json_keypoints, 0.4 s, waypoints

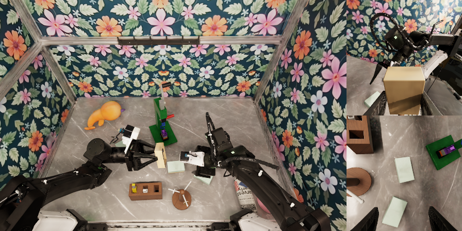R 225 -145 155, 29 49 -82, 96 -10 27, 68. L 198 5 286, -4 -99 12, -92 8 37, 46. Camera -125 -60 885, 64 0 -77, -1 -100 -1
{"right": {"points": [190.8, -203.5, 254.0, 183.3, -140.3, 143.2, 267.3, -149.4, 167.1]}, "left": {"points": [203.6, 124.2, 271.7, 168.0, 7.9, 297.8, 228.9, 2.4, 273.4]}}

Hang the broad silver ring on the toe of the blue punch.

{"right": {"points": [177.9, -200.0, 301.6, 181.6, -102.3, 219.1, 247.4, -95.3, 277.9]}, "left": {"points": [203.7, 124.2, 271.7, 169.4, 7.8, 297.5, 227.5, 2.5, 274.2]}}
